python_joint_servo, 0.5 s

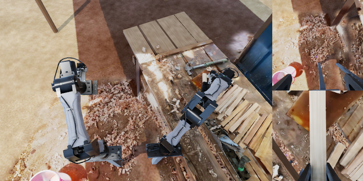R joints -48 111 94 -55 -13 -30, 322 -479 108, 35 -5 -93, -28 -96 -5, 25. L joints 12 77 100 -85 7 11, 274 218 303, 46 -2 -89, -2 -100 1, 92. Camera -142 -24 984, 49 -1 -87, -6 -100 -2
right.servo_j([-0.844, 1.940, 1.633, -0.962, -0.220, -0.519])
right.gripper.move(0.025)
left.servo_j([0.208, 1.338, 1.740, -1.489, 0.130, 0.198])
left.gripper.move(0.092)

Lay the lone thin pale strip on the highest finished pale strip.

right.servo_j([-0.942, 2.079, 1.828, -0.873, -0.068, -0.161])
right.gripper.move(0.010)
